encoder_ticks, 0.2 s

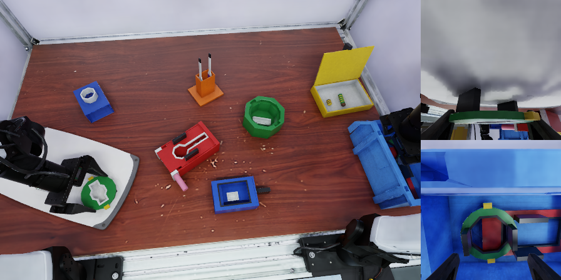R joints -33 86 55 -51 12 55, 220 -479 69, 1 -25 -97, -100 -3 0, 75. L joints 14 87 43 -60 28 -60, 183 270 35, -11 -49 -87, 97 -22 0, 82. Camera 10 11 617, 44 -5 -90, -9 -100 0
1677,3025,2677,1462,2180,2678,75,2202,3033,2539,1361,2361,1361,82

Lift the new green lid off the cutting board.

1677,2988,2672,1460,2184,2682,75,2203,3017,2553,1333,2361,1362,75
